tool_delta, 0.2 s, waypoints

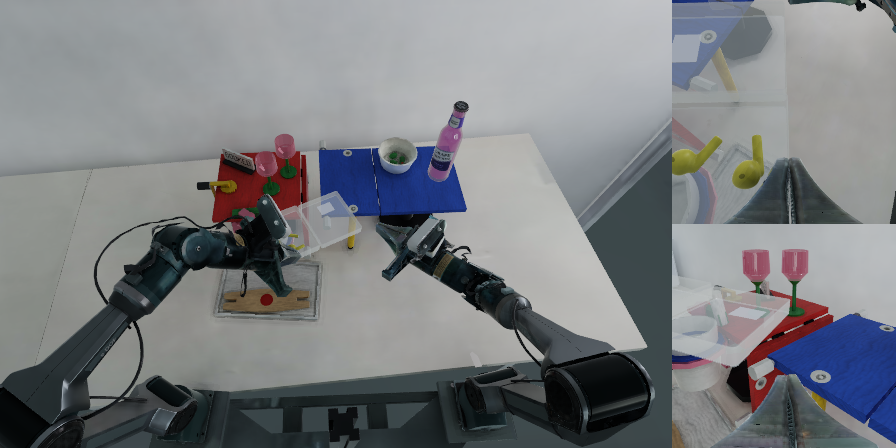R 101 670 422, -75 12 65, 65 -3 76, 0. L -73 642 343, 61 72 32, 48 -2 -88, 2. Camera 916, 1 84 54, 100 -1 0

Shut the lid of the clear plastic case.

R504478522518504501500 L516490484502507500498
